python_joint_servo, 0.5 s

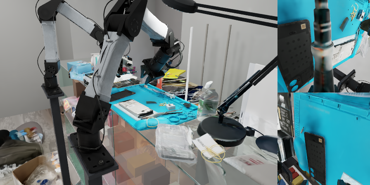R joints 24 123 97 -56 -39 15, 362 -34 93, -14 62 -77, 15 -75 -64, 35. L joints -21 92 55 -27 40 -43, 288 84 101, 8 -71 -70, 18 -68 71, 21. Camera -141 -825 371, 48 81 -34, 86 -51 0
right.servo_j([0.414, 2.139, 1.699, -0.971, -0.681, 0.270])
right.gripper.move(0.035)
left.servo_j([-0.368, 1.613, 0.963, -0.477, 0.693, -0.745])
left.gripper.move(0.021)

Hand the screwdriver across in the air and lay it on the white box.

right.servo_j([0.344, 2.195, 1.815, -1.101, -0.438, 0.029])
right.gripper.move(0.040)
left.servo_j([-0.244, 1.655, 1.205, -0.907, 0.564, -0.428])
left.gripper.move(0.000)
